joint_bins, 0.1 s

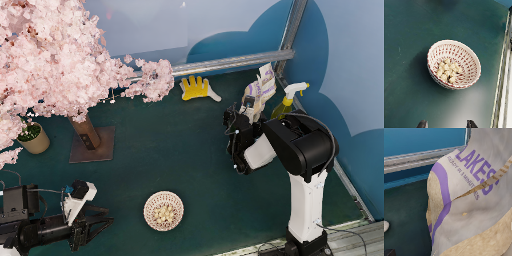R joints 14 114 40 62 44 8, 458 -314 92, 84 -51 -16, -52 -86 0, 92. L joints 0 53 29 -43 58 42, 173 164 138, 21 -85 -49, -86 -40 32, 34. Camera -98 11 807, 59 -14 -80, -22 -98 1

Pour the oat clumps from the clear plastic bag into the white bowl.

127 133 129 132 127 127 254 128 128 128 128 128 128 93
